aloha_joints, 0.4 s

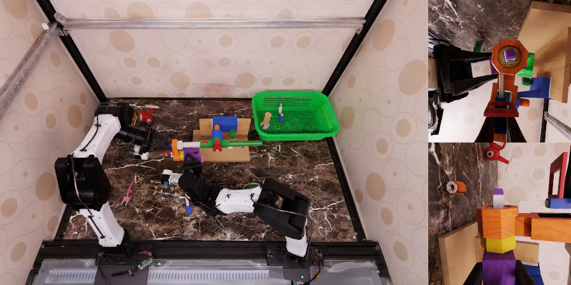R joints 71 110 58 31 46 -68, 318 83 132, 92 27 -27, 29 -3 96, 28. L joints -1 109 93 -81 59 -91, 342 162 198, -5 -86 -52, 99 1 -12, 11. Camera -89 -15 912, 53 0 -85, 0 -100 0
[-0.010, 1.903, 1.627, -1.415, 1.026, -1.580, 0.12, 1.235, 1.927, 1.008, 0.544, 0.805, -1.192, 0.31]

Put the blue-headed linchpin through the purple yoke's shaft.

[-0.010, 1.903, 1.627, -1.415, 1.026, -1.580, 0.00, 1.253, 2.001, 0.954, 0.851, 0.845, -1.342, 0.26]
